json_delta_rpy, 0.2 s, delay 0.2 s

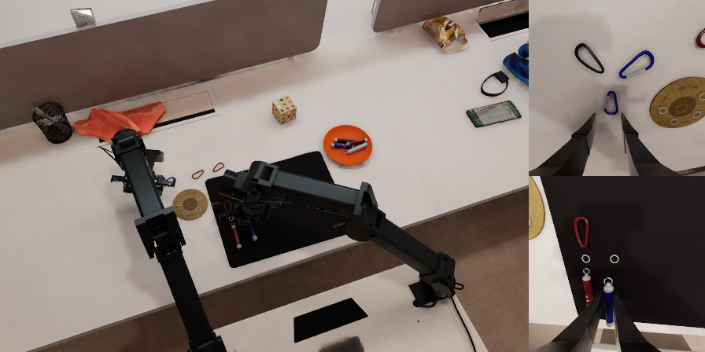R 324 106 45, 10 8 -99, -5 -99 -9, 12. L 500 350 34, 2 0 -100, -43 -90 -1, 34. Camera -238 265 1246, 49 -17 -86, -33 -94 0

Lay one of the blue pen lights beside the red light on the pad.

{"right": {"position": {"x": -0.2, "y": 0.1, "z": -0.4}, "grip": 0.00}, "left": {"position": {"x": 0.7, "y": -0.3, "z": 0.4}, "grip": 0.40}}
